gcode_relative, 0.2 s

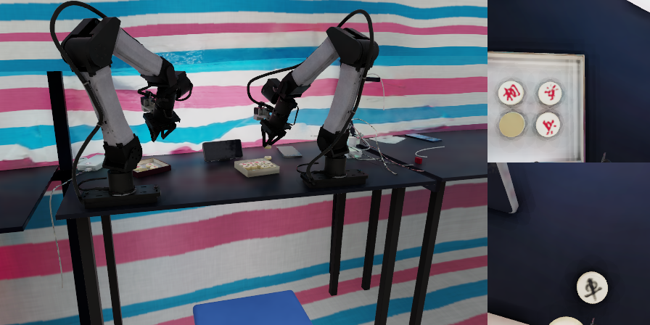R 267 -179 69, 43 20 -88, 43 -90 0, 25. L 245 206 117, 52 18 -83, 47 -87 11, 31. Camera -940 205 377, 93 -23 -29, -24 -97 0

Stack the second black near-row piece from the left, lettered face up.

T1 G91 G1 X3.2 Y-3.6 Z-3.5 A-0.2 B0.5 C-0.8 S18.2
T2 G91 G1 X0.0 Y0.0 Z0.0 A0.0 B0.0 C0.0 S30.7
